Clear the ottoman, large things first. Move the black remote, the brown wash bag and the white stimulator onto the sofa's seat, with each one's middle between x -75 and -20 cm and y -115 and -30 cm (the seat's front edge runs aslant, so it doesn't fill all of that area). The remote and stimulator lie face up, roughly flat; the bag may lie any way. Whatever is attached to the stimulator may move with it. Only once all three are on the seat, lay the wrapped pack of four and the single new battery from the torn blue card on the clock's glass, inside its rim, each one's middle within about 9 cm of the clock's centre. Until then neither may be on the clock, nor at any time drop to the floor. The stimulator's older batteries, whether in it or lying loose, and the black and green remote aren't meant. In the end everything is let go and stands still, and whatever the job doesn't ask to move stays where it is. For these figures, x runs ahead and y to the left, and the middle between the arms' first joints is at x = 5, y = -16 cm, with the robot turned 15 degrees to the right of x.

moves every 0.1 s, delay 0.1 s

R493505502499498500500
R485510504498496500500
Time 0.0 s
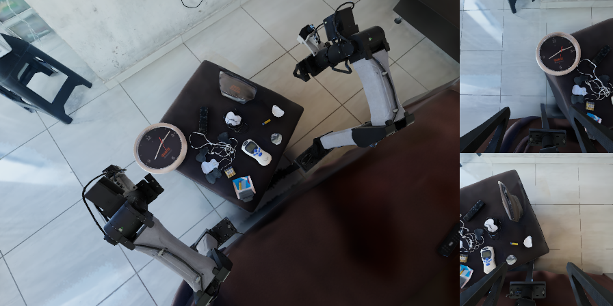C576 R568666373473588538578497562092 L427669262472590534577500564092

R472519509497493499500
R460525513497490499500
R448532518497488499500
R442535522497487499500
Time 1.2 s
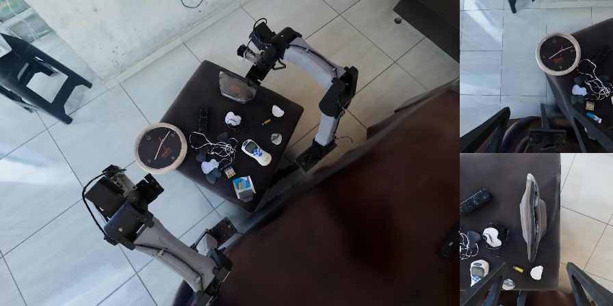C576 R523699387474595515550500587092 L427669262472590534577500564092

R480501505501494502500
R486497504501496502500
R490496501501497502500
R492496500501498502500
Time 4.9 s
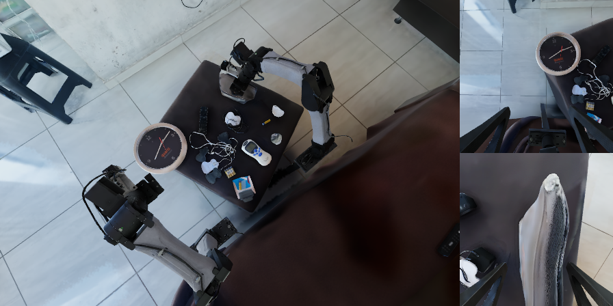C576 R509723390471595514545500589092 L427669262472590534577500564092

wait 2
R501500501500500500493
R501500500500500500493
R501500500500500500486
R501500500500500500486
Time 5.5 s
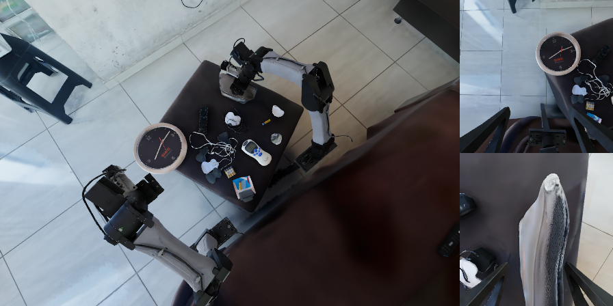C576 R509723390471595514545500589081 L427669262472590534577500564092

R501499501500500500486
R500499501500500500486
R500499501500500500486
R500499501500500500486
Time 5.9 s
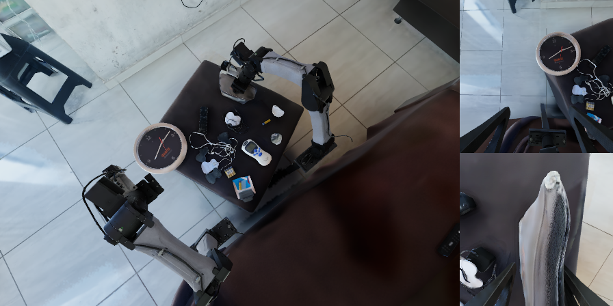C576 R509723390471595514545500589059 L427669262472590534577500564092

R500499500500500500486
R500499501500500500486
R500499501500500500486
R500499501500500500486
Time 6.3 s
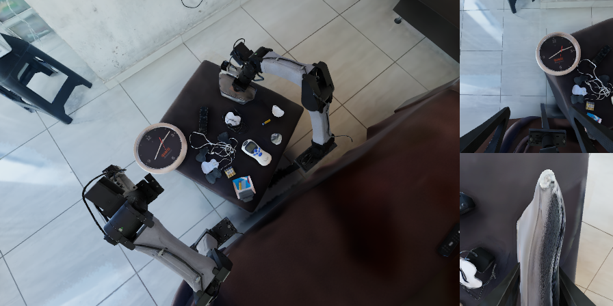C576 R509723390471595514545500589046 L427669262472590534577500564092

R500499501500500500493
R500498501500500500493
R500498501500500500493
hold
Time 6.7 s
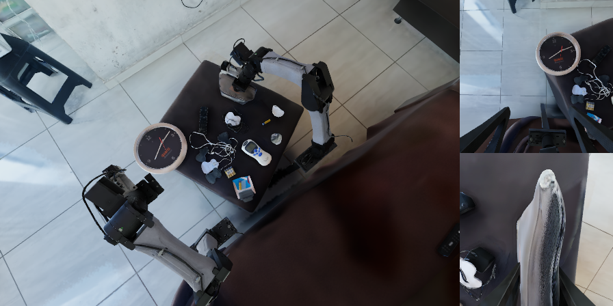C576 R509723390471595514545500589046 L427669262472590534577500564092

hold
hold
hold
hold
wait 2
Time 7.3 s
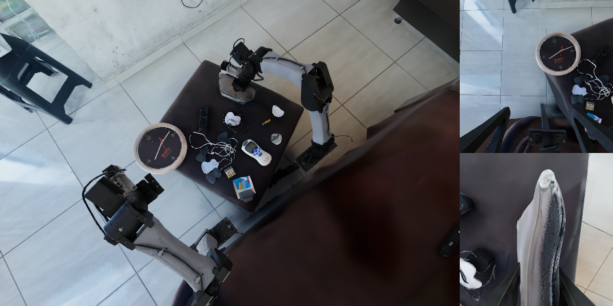C576 R509723390471595514545500589046 L427669262472590534577500564092

R500493499
R500487500
R500474500
R501464500
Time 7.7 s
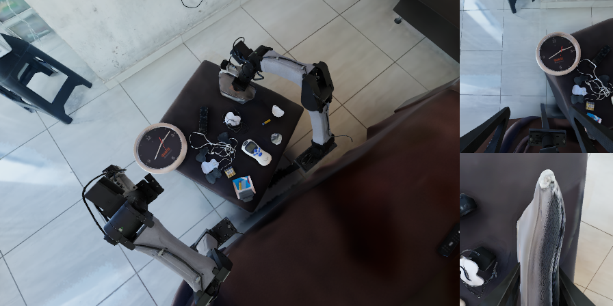C576 R509720391471595515545500589046 L427669262472590534577500564092

R513455497500503500490
R527451493499506500490
R552459486497513499490
R572456485498519501490
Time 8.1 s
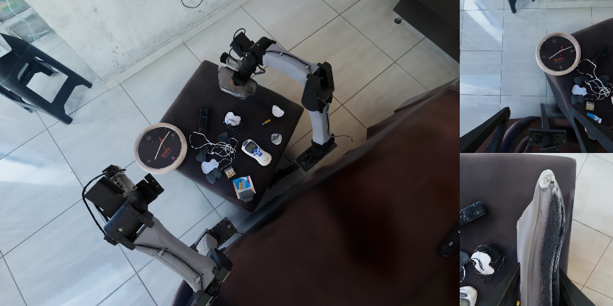C576 R512710390473595514547501588046 L427669262472590534577500564092

R585464484500523503490
R588476484500525503490
R585490484500525502490
R581496487501525503490
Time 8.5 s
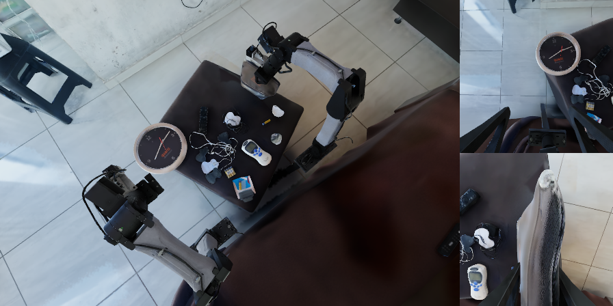C576 R541702385476595518567503574046 L427669262472590534577500564092

R579497489503525503490
R578495490505524503490
R576493492507524502490
R576495491507523500490
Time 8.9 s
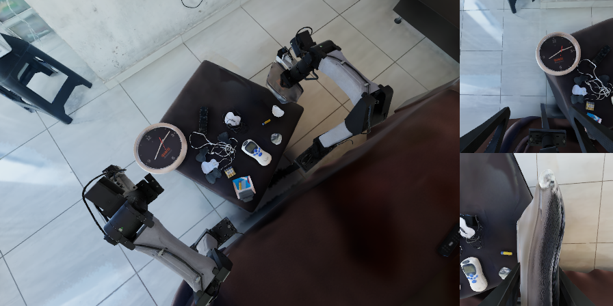C576 R568702381481595523585504553046 L427669262472590534577500564092

R577498490507523498490
R578500487506522497490
R579501485505521495490
R578502484504520493490
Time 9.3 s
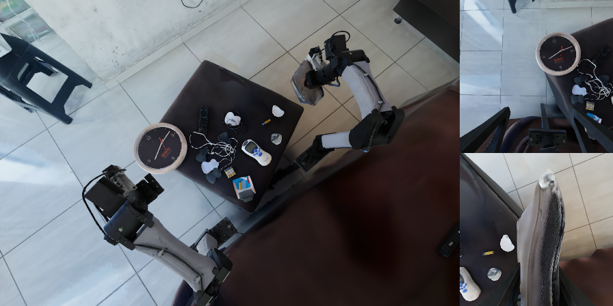C576 R594700379491594532597501525046 L427669262472590534577500564092

R577503481502519492490
R577504478501518492490
R575504472500518492490
R572504467499517491490
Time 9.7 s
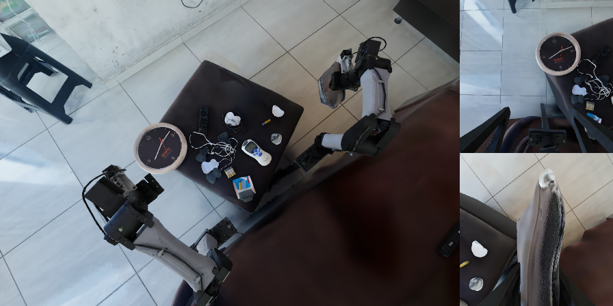C576 R625701373507594533600494493046 L427669262472590534577500564092

R569504463498517491490
R568503462498517491490
R569503462498517492490
R570504464498517492490
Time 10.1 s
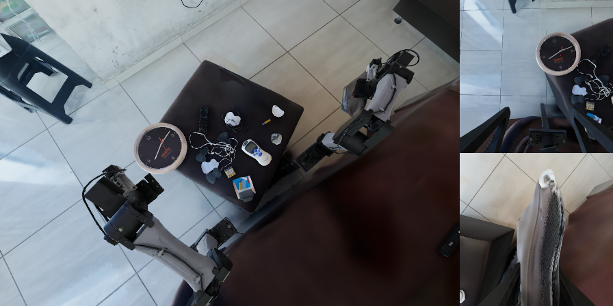C576 R648702360519595526594489469046 L427669262472590534577500564092

R574502468498517493490
R578496472500518491490
R582492473501518490490
R582491472501518489490
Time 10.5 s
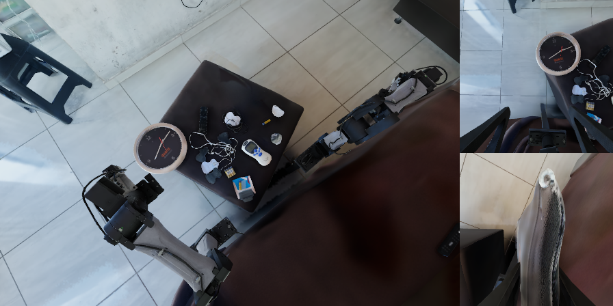C576 R668704350524595517586487450046 L427669262472590534577500564092

R581493470501519491490
R581493469501519491490
R581493468502520492490
R581493467502521492490
